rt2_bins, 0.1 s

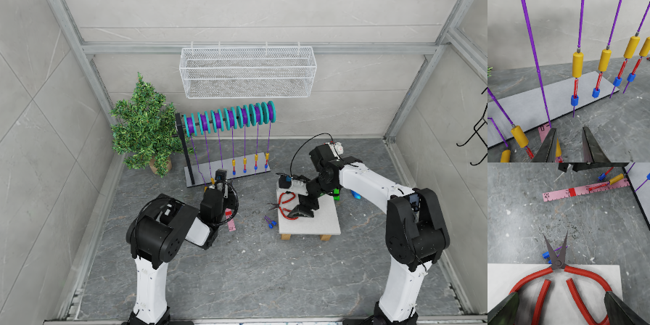R 357 -85 104, 1 62 -79, 100 -1 0, 84. L 452 121 86, 94 -24 -23, -24 -97 2, 28. Camera -120 71 895, 64 -1 -77, -1 -100 0

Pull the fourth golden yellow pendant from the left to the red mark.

0 128 128 128 128 128 128 28 135 125 132 129 129 129 177
